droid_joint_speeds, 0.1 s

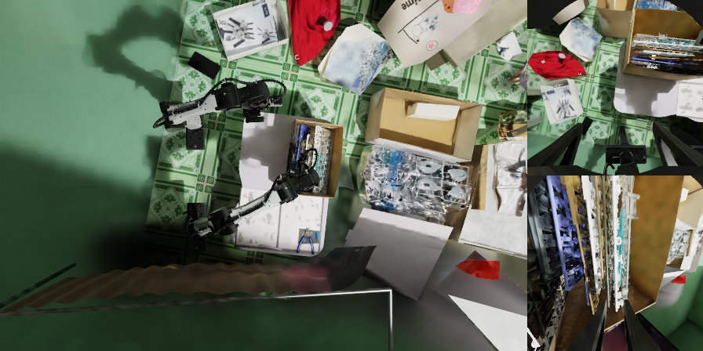R joints 26 117 113 -57 6 -60, 462 -19 184, 46 11 -88, 89 -13 45, 23. L joints 13 77 99 -84 6 11, 277 263 318, 48 0 -88, 0 -100 0, 94. Camera 199 19 1985, 5 -1 -100, 100 -1 5

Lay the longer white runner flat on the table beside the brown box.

[0.00, -0.01, -0.01, 0.03, 0.00, 0.00, 0.76, 0.00, 0.00, 0.00, 0.00, 0.00, 0.00, 0.00]
